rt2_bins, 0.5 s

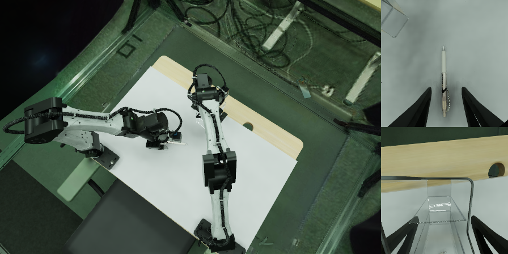R 400 -4 57, 22 -11 -97, -12 -99 8, 94. L 199 85 32, 20 -42 -88, -89 -45 1, 55. Camera 63 -130 996, 24 17 -96, 57 -82 0

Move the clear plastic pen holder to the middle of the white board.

0 127 128 114 129 128 128 0 128 129 116 128 129 128 107
